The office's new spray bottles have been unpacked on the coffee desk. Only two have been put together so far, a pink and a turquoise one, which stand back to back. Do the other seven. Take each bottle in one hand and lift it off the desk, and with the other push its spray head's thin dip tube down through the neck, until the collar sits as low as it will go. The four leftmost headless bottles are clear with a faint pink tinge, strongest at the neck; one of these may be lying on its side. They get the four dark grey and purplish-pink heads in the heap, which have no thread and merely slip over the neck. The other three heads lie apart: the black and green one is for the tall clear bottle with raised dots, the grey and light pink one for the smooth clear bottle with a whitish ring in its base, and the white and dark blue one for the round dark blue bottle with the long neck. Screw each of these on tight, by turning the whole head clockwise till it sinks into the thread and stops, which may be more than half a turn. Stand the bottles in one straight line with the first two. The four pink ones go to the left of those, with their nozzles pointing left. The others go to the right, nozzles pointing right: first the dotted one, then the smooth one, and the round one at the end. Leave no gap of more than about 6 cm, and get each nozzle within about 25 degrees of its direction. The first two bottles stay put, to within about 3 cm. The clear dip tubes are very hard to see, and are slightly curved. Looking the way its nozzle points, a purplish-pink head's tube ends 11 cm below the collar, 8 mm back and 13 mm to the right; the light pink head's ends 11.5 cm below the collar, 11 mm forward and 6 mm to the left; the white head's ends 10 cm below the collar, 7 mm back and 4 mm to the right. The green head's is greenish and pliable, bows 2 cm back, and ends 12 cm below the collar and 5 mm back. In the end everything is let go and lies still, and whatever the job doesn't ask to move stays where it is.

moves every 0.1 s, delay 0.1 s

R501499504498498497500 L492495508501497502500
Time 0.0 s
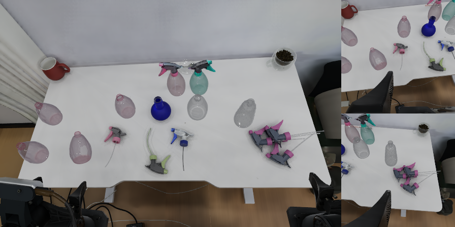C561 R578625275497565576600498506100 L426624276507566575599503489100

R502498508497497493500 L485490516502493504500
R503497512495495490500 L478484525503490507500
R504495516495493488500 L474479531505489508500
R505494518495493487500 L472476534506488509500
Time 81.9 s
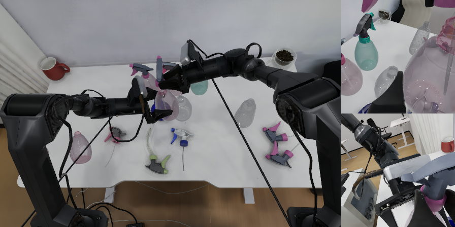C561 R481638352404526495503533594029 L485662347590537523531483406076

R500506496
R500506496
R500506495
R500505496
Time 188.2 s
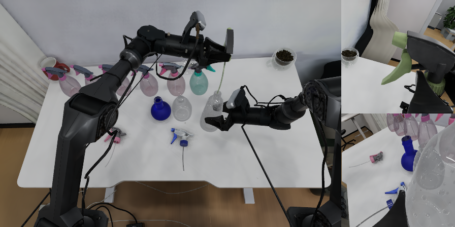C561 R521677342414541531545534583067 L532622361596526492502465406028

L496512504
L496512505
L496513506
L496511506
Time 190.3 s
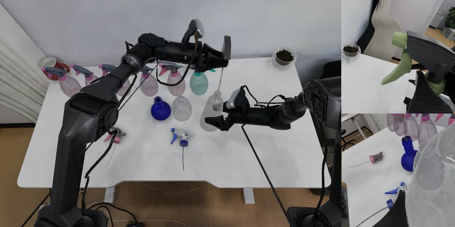C561 R521677342414540531545533583067 L531629361596526493503465406028

R501494502 L496524499
R502493502 L496527496
R502493503 L497527493
R502494503 L497527486
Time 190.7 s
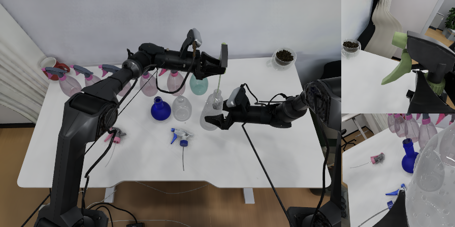C561 R520675342414540531545533583067 L530636360597525494503464407028

R502495503 L497526480
R502497503 L497518480
R502499503 L497509483
R502499503 L500503487503501499490
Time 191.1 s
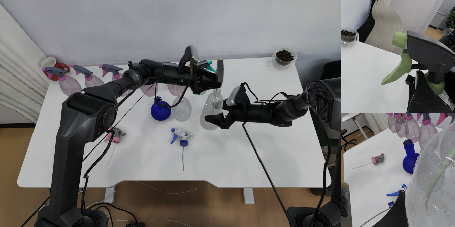C561 R520674342414541530545533583067 L528646355596526495505463407028

R502498503 L501501490
R501498503 L502500496
R501498503 L502502500
R501498503 L500501499
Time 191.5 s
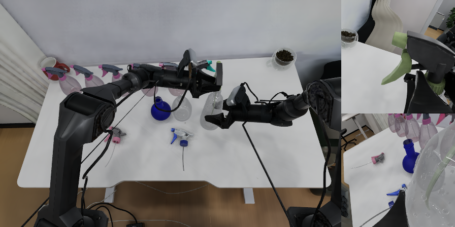C561 R520674342414541530545534583067 L527647353597525495505465407028

R501498502 L496500496
L496500492
L497499488
L502499488
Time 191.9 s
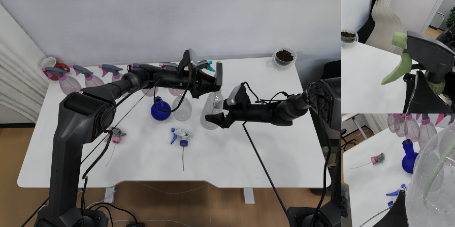C561 R521674343414541530545534583067 L527647353597525495504465406028

L505499489
L507501493
L510502495
L508503499
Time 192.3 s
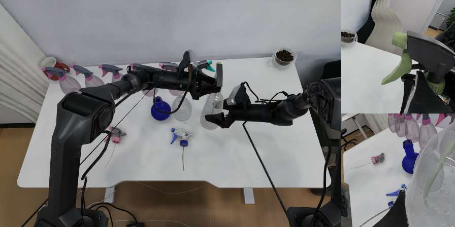C561 R521674343414541530545533583067 L527647351597524496505465406028

L505504502
R500502498 L503503502
R498502497 L499503499
R498503496 L496504496
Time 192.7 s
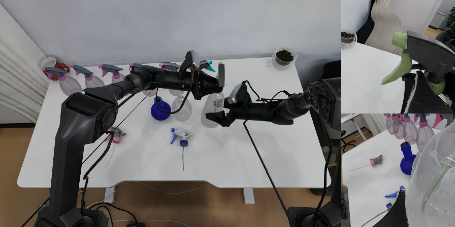C561 R521673344414540531546534582067 L529648352597524495504466406028

R498503496 L496504494
R499502497 L497504493
R499502497 L498504494
R499501498 L498504495
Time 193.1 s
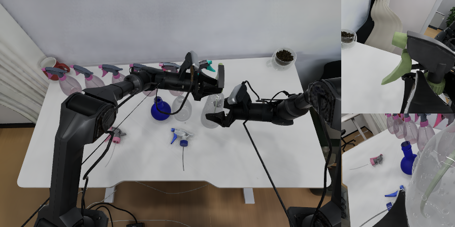C561 R521673343414541531545533583067 L528648351597524495504466406028

L498503495
L498503495
L499503496
L499503496
L499502496
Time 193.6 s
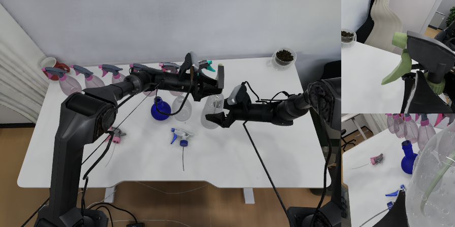C561 R521674343414541531545533583067 L528648351597524495504466406028

L499502496
L499502497
L500501498
L500501498
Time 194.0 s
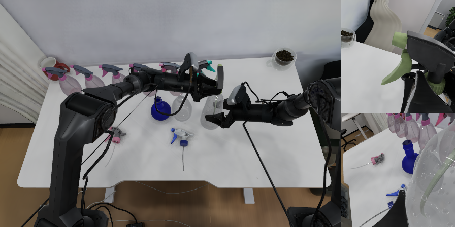C561 R521674343414541530545533583067 L528649351597524495504465406027

L500501498
L500501499500500500523
L500501500500500500523
L498500501500500500519
L496496503
R497501501501500499490 L482492503
